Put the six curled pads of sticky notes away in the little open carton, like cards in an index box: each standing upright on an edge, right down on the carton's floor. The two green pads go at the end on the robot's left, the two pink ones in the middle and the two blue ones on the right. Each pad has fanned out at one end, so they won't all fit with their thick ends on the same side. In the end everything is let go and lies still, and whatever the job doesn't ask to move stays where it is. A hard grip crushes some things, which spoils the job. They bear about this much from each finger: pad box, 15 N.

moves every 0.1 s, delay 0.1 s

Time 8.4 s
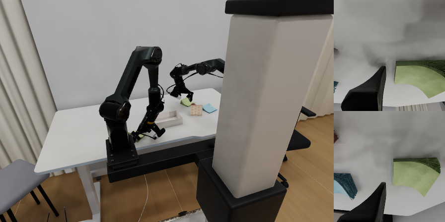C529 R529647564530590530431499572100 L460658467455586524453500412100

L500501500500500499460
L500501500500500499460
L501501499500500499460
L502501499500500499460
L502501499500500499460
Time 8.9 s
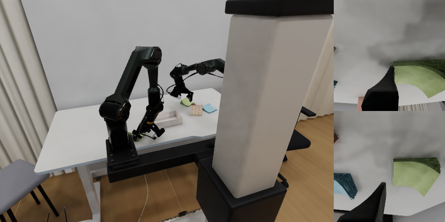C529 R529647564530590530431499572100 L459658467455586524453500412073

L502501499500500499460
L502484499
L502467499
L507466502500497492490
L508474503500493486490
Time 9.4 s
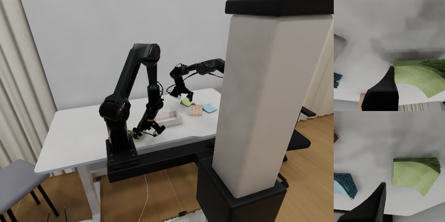C529 R529647564530590530431499572100 L461652469458587525453502412073

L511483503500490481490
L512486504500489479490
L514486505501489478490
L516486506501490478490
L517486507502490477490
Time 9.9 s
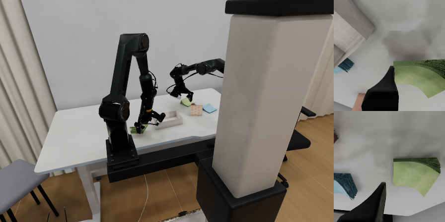C529 R529647564530590530431499572100 L465646472480596521469515406069

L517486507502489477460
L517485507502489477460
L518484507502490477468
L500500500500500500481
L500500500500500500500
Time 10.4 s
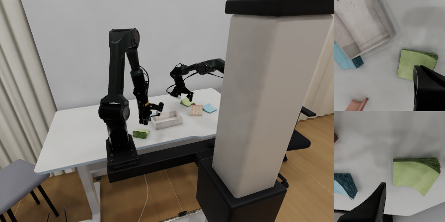C529 R529647564530590530431499572100 L471643474503598522488522403000

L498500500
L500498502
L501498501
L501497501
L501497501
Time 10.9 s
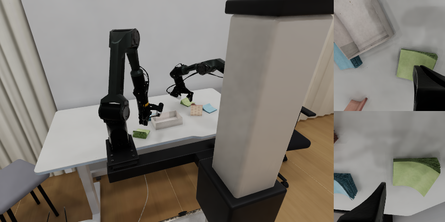C529 R529647564530590530431499572100 L469644474500598521487521403000

R501509500 L501498501
R501516501 L501498501
R501519501 L501498501
R501518502 L501498501
R500514504 L501498501
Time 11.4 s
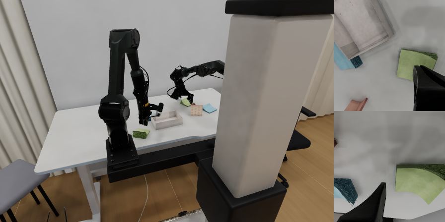C529 R530652563532590528431502572100 L469643474500598521487521403000

R499511505
R499509506
R500509505
R500509505
R500508505
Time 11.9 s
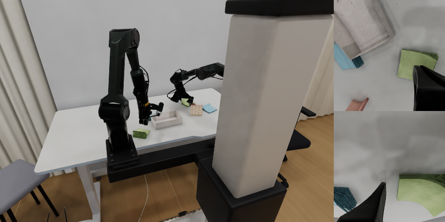C529 R530657563532590529431501572100 L469643474500598522486522403000

R500505505
R500502505
R499501505
R500501504
R500501504
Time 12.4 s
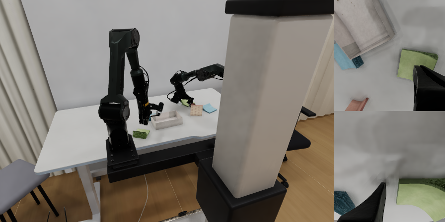C529 R530658563531590529431501572100 L469643474500598522487522403000

R500501504
R501501503
R501501502
hold
hold
